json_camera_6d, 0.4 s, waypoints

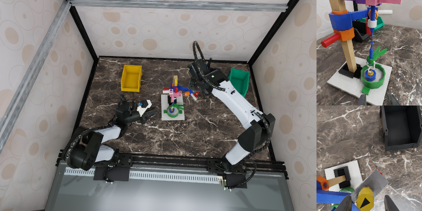R 203 -103 895, 7 -7 100, 97 25 -5, 39. L -21 26 930, 89 -25 38, 41 81 -43, 26. Camera 978, 0 -47 -89
{"right": {"position": [0.203, -0.103, 0.895], "rotation": [0.245, -0.966, -0.084, 0.967, 0.250, -0.048], "gripper": 0.039}, "left": {"position": [-0.021, 0.026, 0.930], "rotation": [0.201, -0.537, -0.819, 0.405, 0.807, -0.430], "gripper": 0.026}}

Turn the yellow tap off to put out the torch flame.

{"right": {"position": [0.201, -0.102, 0.903], "rotation": [0.249, -0.965, -0.081, 0.967, 0.253, -0.042], "gripper": 0.040}, "left": {"position": [-0.022, 0.026, 0.930], "rotation": [0.199, -0.535, -0.821, 0.406, 0.808, -0.428], "gripper": 0.026}}
